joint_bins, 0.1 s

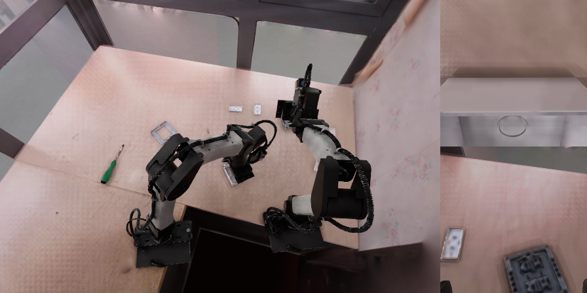R joints -9 77 45 -2 1 0, 395 -295 158, 81 -14 -57, -17 -99 0, 93. L joints -56 111 75 -54 0 14, 199 -58 29, 1 0 -100, -94 -34 -1, 86. Camera -142 23 865, 48 -3 -88, -10 -99 -2

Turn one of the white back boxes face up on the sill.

128 128 128 128 128 128 255 128 128 128 128 128 128 255
